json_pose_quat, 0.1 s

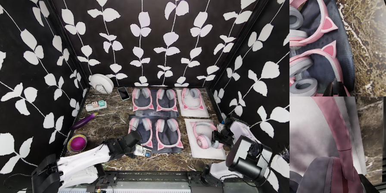R 197 -428 66, -3 -5 -100, -33 -94 6, 57. L 156 80 100, 33 -44 -83, -84 27 -47, 10. Camera -109 58 897, 64 -1 -77, 0 -100 2
{"right": {"position": [0.197, -0.428, 0.066], "rotation": [0.028, 0.986, -0.165, -0.008], "gripper": 0.057}, "left": {"position": [0.156, 0.080, 0.100], "rotation": [0.013, -0.532, 0.796, -0.288], "gripper": 0.010}}

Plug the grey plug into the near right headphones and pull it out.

{"right": {"position": [0.196, -0.428, 0.066], "gripper": 0.017}, "left": {"position": [0.144, 0.120, 0.096], "rotation": [-0.013, -0.560, 0.801, -0.213], "gripper": 0.000}}
